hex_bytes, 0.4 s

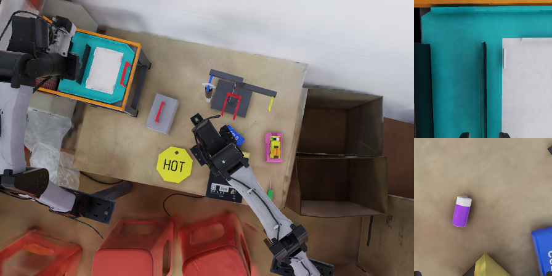R 9 922 43, -15 96 23, 83 -1 56, 87. L -379 777 262, 7 94 34, 97 1 -24, 21. Camera 1010, 0 100 6, 100 0 0

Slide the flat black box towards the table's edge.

7F68078018077F37FC119800800800800800800C33
